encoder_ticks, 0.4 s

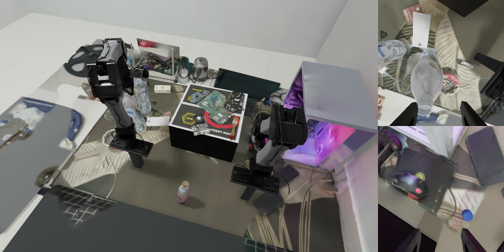R joints 6 81 18 -10 19 65, 210 -337 173, 29 -29 -91, -86 -49 -12, 51. L joints 23 83 76 -84 8 86, 221 386 377, 1 -13 -99, -89 -46 5, 54. Camera -456 -140 1083, 60 19 -78, 30 -95 0
2113,2970,2248,1940,2266,2787,51,2311,2997,2911,1092,2136,3026,54

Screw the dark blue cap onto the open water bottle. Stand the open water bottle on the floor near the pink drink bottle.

1900,3314,2261,2120,2053,2858,52,2380,2995,2954,1111,2095,3103,54
